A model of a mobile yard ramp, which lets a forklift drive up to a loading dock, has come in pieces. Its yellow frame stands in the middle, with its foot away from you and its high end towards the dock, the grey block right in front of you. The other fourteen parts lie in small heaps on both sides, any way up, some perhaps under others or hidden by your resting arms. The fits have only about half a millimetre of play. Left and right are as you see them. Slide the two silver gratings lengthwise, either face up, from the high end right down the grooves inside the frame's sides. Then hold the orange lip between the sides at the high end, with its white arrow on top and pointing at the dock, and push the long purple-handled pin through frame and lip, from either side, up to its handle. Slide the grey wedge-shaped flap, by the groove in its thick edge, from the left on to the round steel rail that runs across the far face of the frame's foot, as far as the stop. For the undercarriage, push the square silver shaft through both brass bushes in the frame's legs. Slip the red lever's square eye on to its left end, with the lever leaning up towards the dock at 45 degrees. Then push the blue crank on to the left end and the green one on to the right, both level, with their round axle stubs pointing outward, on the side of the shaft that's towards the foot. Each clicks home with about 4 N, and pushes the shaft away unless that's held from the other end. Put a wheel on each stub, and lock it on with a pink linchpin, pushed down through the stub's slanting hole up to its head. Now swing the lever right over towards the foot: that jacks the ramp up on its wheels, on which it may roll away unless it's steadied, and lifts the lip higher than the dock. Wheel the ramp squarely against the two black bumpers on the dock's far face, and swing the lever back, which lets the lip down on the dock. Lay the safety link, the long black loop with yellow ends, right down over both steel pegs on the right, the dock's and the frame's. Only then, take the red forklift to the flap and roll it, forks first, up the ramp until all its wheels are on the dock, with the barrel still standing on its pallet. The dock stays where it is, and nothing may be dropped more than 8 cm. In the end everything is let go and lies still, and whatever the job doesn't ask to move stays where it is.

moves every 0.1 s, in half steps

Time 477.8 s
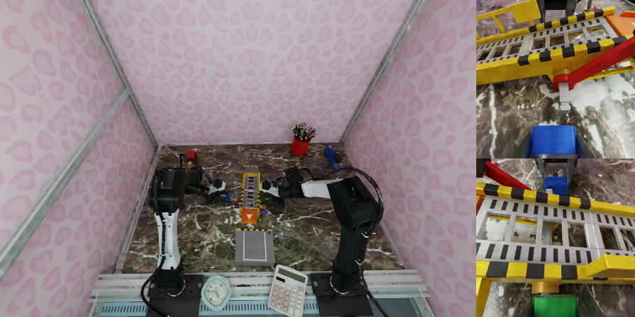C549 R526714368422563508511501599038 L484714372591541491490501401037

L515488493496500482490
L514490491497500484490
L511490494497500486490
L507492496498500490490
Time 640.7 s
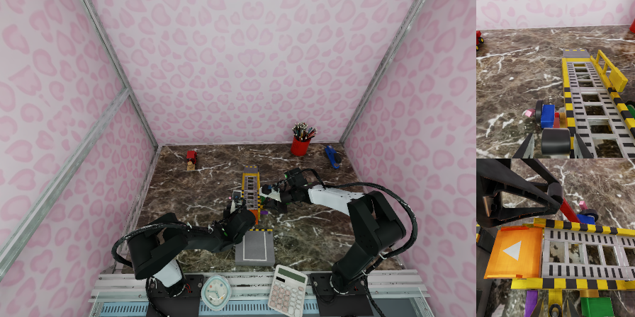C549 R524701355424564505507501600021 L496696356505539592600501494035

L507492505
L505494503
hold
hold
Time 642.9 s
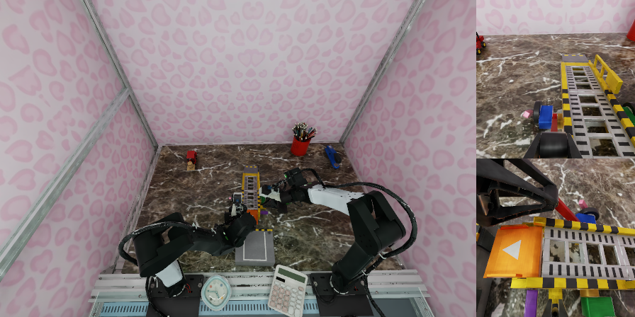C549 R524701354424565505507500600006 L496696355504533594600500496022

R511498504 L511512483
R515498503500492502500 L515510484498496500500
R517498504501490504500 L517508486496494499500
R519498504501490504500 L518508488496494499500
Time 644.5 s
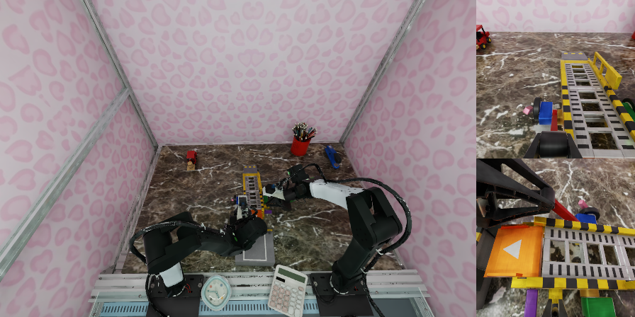C549 R528701355424565499499501600006 L500697353498533594600500503022

hold
hold
hold
L497498507
R498498498 L494494511
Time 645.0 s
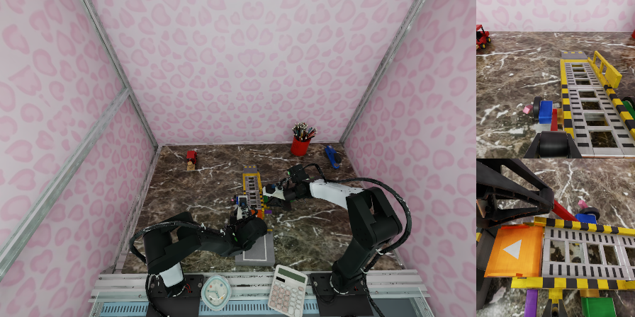C549 R528701355424565499499501600006 L500697353498534594600500502022

L496490519496500499500
L495484526493500497500
L497478533477500497500
L497474542464500496500
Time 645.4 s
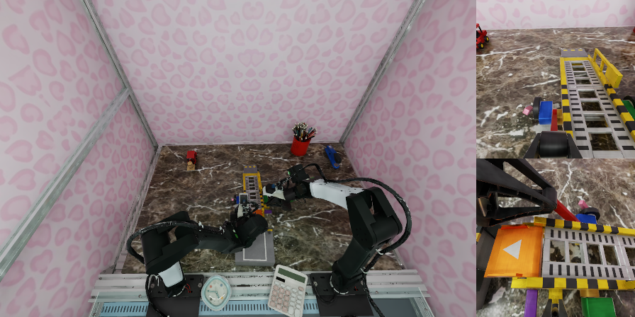C549 R528701356424565499499501600006 L501696355498539592600503501022

R498496498 L496474548454500494500
R498494500 L493478542448500495500
R498492500496500501500 L494482538445502493500
R498488502 L494486536445502493500
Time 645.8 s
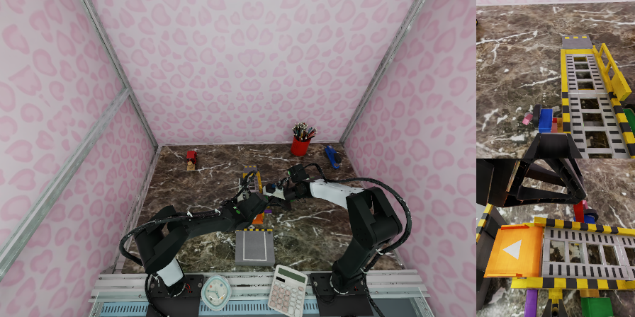C549 R528701356424565499500501600006 L501692362498562579600502501022

R498488502494500501500 L494488538445500493500
R498488500494498501500 L494490538446500495500
R498488500494498499500 L494496538446500495500
R500488498494498499500 L494498536448500495500
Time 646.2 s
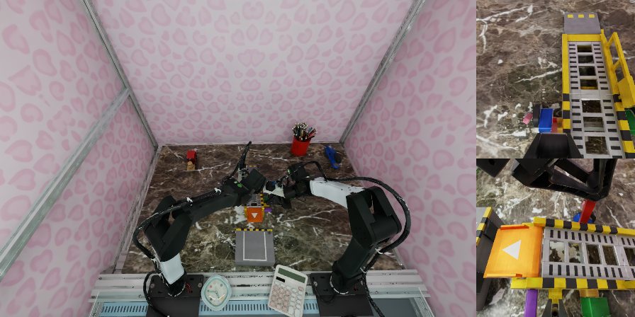C549 R528700357424565499501503600006 L500691369498582558600502502022

R499488496494496499500 L493502534448500495500
R499490494494496501500 L495506534448500495500
R499490494494496501500 L493512532446502497500
R498490492494496501500 L492516530446502495500
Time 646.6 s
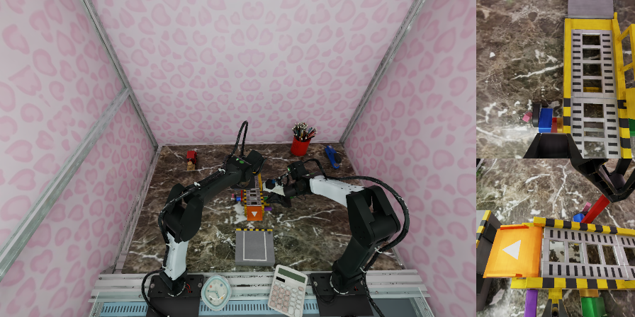C549 R528699358424565498502505600006 L501692375498594534600502502022

R500492490494496501500 L491520526446502495500
R499492488494494501500 L493524522446500495500
R499494488494494501500 L492528520458500497500
R499494486494494501500 L490532519471500498500
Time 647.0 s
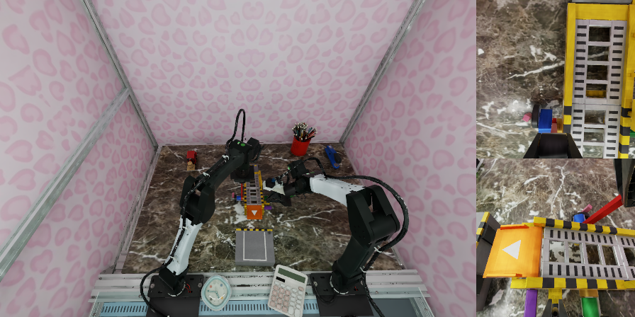C549 R528698359424565498502505600006 L501694381498599511600501501022

R499496484494494501500 L490538519485500497500
R499496484496494501500 L489544523492500500500
R499496484496494501500 L489554525494500499500
R499498486498494500500 L490564529
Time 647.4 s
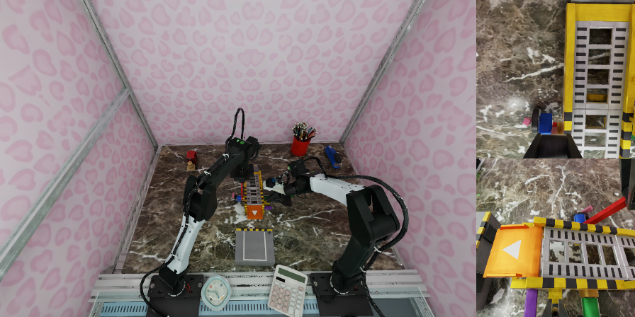C549 R529698358424565497502506600006 L501696382500600507600500500022

R497500488 L490568529
R496502491 L489566525
R497502495 L487556517
R497504497 L486548513
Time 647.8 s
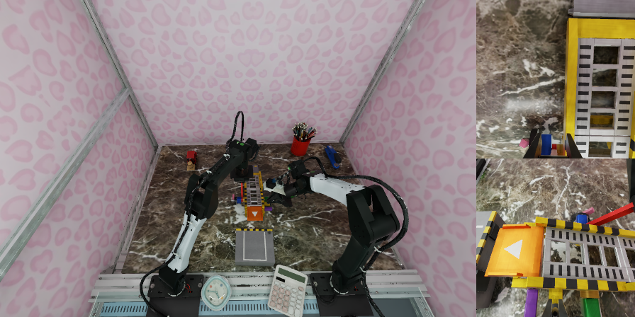C549 R529698357424564496500507600006 L501701386501600507600499501022

R497504495502502500500 L492542508497500503500
R495504495502504500500 L497538505495504503500
R495504489502508500500 L496534501495506503500
R495504485502510500500 L495530497495508503500
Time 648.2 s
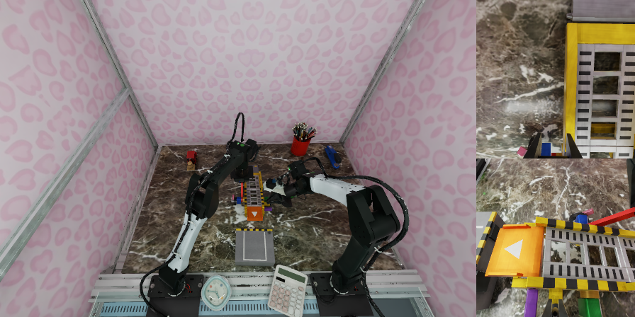C549 R528698357423564496501507600006 L501703387501600507600499500022

R495504479502508500500 L494524489495506503500
R495504479502506498500 L492522483497504503500
R496504474502506498500 L491520477
R498502472502506498500 L492508473
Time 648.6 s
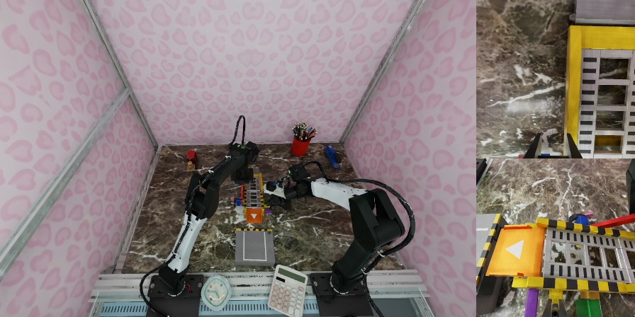C549 R528698354422563497502506600006 L501706385501600507600499498022

R498502470501506496500 L491500469
R498502470501506496500 L491500467
R498502474501506496500 L489500470
R501502475503506495500 L490500472
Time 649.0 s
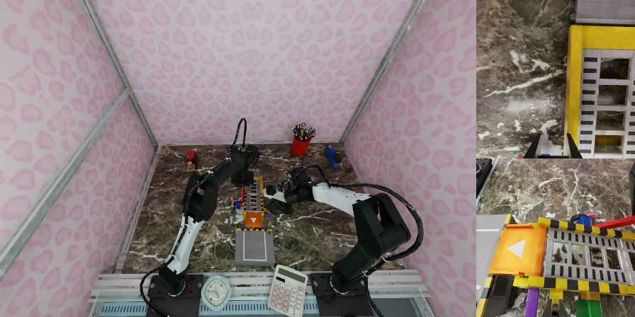C549 R527698349422563496501507600006 L501706381501600506600499496022

R500502482503506495508 L489500476
R501502484503506495500 L489500478
R501502485503506495500 L489500478
R501502487503506495500 L489500480
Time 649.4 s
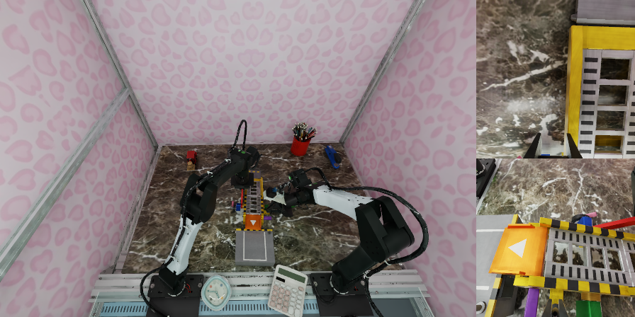C549 R527698347422563496501508600006 L501706379501600507600499496022

R502502489503506495500 L489500480
R502502489503506495500 L488500480
R503502493503508495500 L488500484
R503502495503508497500 L489498486
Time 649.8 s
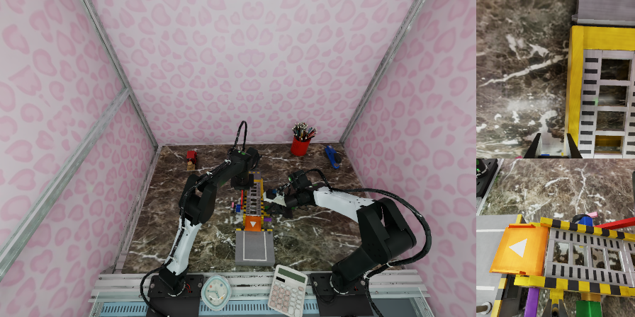C549 R527698345422563496501508600006 L501706377501600507600499496022

R504502499503508497500 L489500488
R504502499503508497500 L490500490
R504502499503506495500 L488498490
R504502499503506495500 L490498490
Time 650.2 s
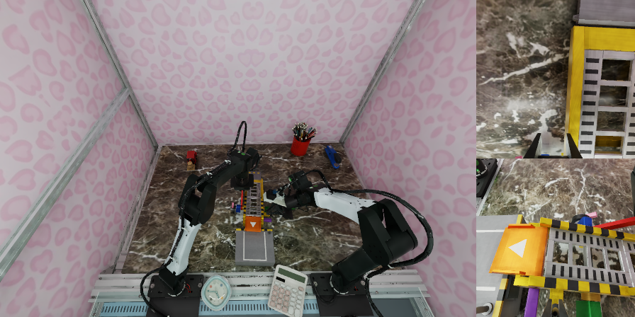C549 R527698344422563496501508600006 L501706377501600507600499496022

R504502501503506495500 L490500492
R503502505503506495500 L490500494
R504502507503504497500 L493498495
R504502507 L493498497
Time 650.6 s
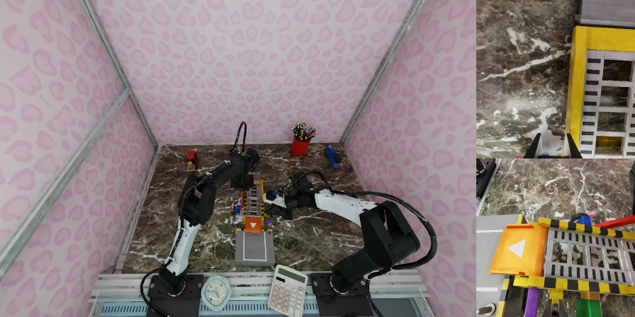C549 R527698344423564497503507600006 L501706376501600507600499497022

R504502507 L493498497
R504502507 L493498497
R502502508 L493498497
R502502508 L493498497
R501502506 L493498497
R501502506 L495498497
R501502506 L495498497
R501502506 L497498497
R501502506 L497498497
R501502506 L497498497
R501502506 L497498497
R501502506
R501502506
R501502506
R501502504
R499502504
R499502504
R499502504
R499502504
R499500504
hold
R500500502502506500500 L502500500500504500500
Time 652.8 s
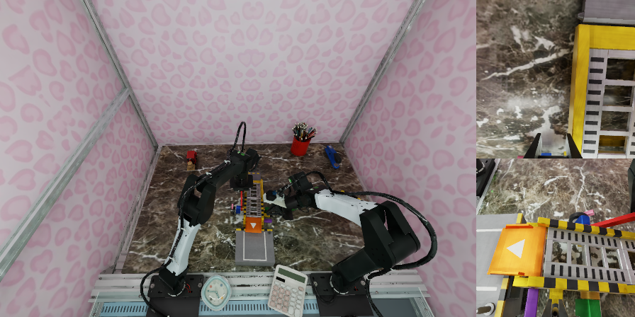C549 R527698344423564498503507600006 L500706376500600506600500497022

R502498498502510500500 L502500498500508500500
R502498498502508500500 L501500494
R503498497 L498500492500502500500
R503498493498498500500 L497502488500498500500
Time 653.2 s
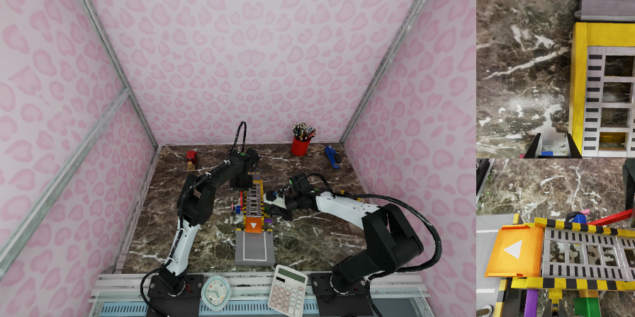C549 R527698344423564501506505600006 L500706375500600506600500495022

R504498491498494500500 L495504485500494500500
R504498489498494500500 L497504486500494500500
R501498487498494500500 L499506486
R501498487498494500500 L502506489
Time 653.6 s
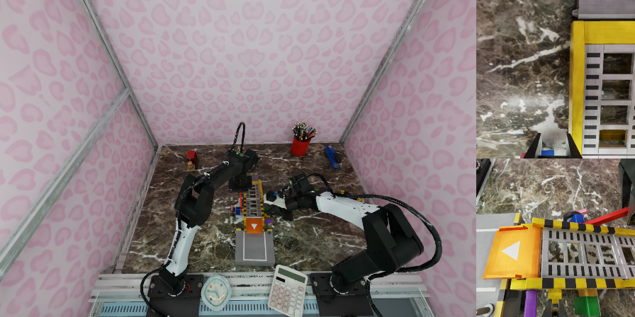C549 R527698344423564501505505600006 L499706374500600506600500497022

R501498485 L504506491
R501496485 L506500490
R501496485496498501500 L506496490
R501494487 L508486488
R501494487494498501500 L509476484500502500500
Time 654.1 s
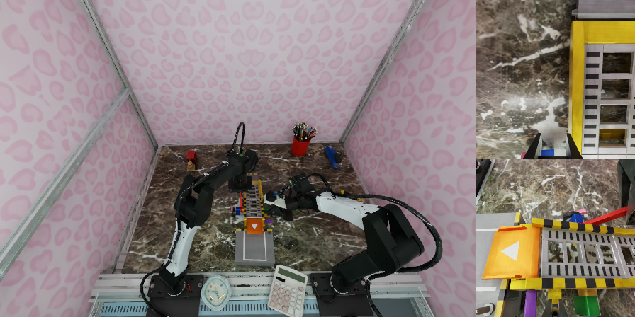C549 R527698344424564501505504600006 L499705373500600506600500498022

R501492487494498501500 L510464479
R502492489494498501500 L509456476
R502492489494498501500 L510452471
R500492490494498501500 L510450471
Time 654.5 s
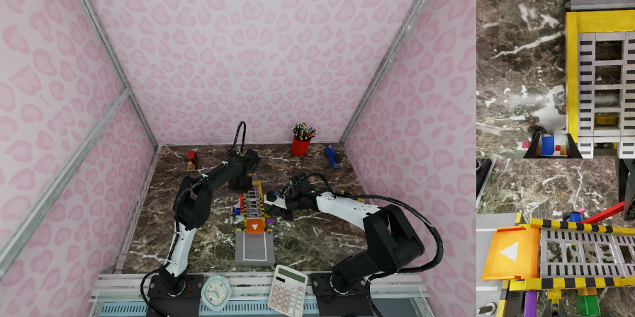C549 R528698343424564501505505600006 L499701370499600505600501497022

R500494490494498501500 L510450471505498497500
R500496490 L512454469510498498500
R500496490 L510460471528498496500
R500498490 L511464475544498495500
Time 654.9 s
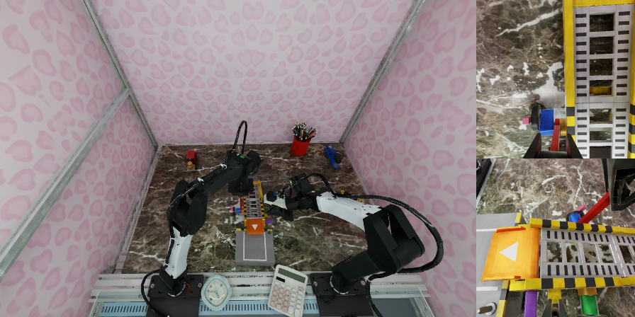C549 R528698343424565501505505600006 L499695362499600508600501496022

R500498490496498501500 L511472485558498494500
R497498488 L512476499566496494500
R495498489499496504500 L514480515572492493500
R495500487499496504500 L514476517574490492500
